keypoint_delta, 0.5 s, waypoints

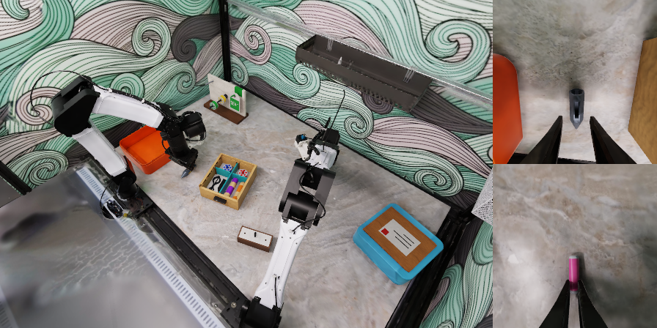R 204 805 644, -22 85 48, 94 5 34, 13. L -225 781 641, 5 100 7, 85 0 -53, 41. Camera 821, 0 77 64, 100 0 0

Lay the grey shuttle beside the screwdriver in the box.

R503472505514495516491492508 L502519502504500497496500501
